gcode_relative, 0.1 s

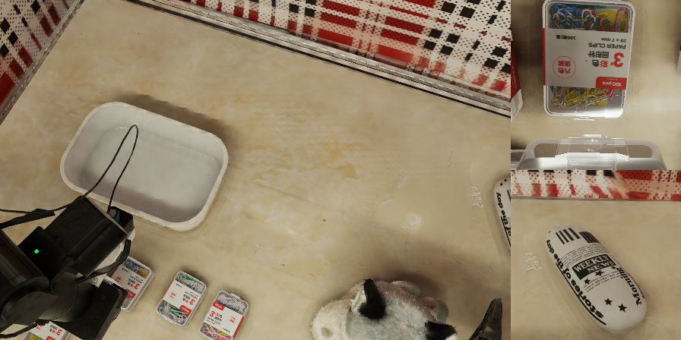R 378 -303 110, 98 -4 -22, -3 -100 5, 90. L 205 231 100, 10 -2 -99, -11 -99 1, 49. Camera 169 -13 787, 38 16 -91, 36 -93 -1

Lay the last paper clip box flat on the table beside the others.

T2 G91 G1 X-12.2 Y-4.7 Z-10.1 A-0.1 B-0.3 C0.0 S27.0
